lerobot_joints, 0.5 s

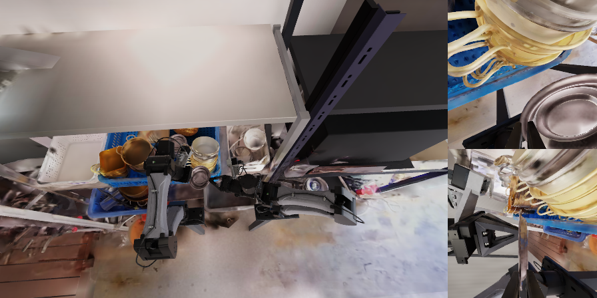R joints 70 47 21 13 4 75, 113 72 211, 39 89 -23, 16 -31 -94, 8. L joints 0 53 60 -85 20 15, 143 176 196, 16 -32 -93, -31 -91 26, 7. Camera -148 40 1003, 46 -3 -89, -6 -100 0
{"right_j1.pos": 70.1, "right_j2.pos": 46.7, "right_j3.pos": 20.9, "right_j4.pos": 13.0, "right_j5.pos": 4.1, "right_j6.pos": 74.6, "right_grip.pos": 9, "left_j1.pos": -0.5, "left_j2.pos": 53.5, "left_j3.pos": 59.6, "left_j4.pos": -85.4, "left_j5.pos": 19.7, "left_j6.pos": 15.2, "left_grip.pos": 7}

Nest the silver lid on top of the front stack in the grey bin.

{"right_j1.pos": 70.1, "right_j2.pos": 46.7, "right_j3.pos": 21.3, "right_j4.pos": 12.7, "right_j5.pos": 4.1, "right_j6.pos": 74.6, "right_grip.pos": 1, "left_j1.pos": -0.5, "left_j2.pos": 53.5, "left_j3.pos": 59.6, "left_j4.pos": -85.4, "left_j5.pos": 19.7, "left_j6.pos": 15.3, "left_grip.pos": 2}
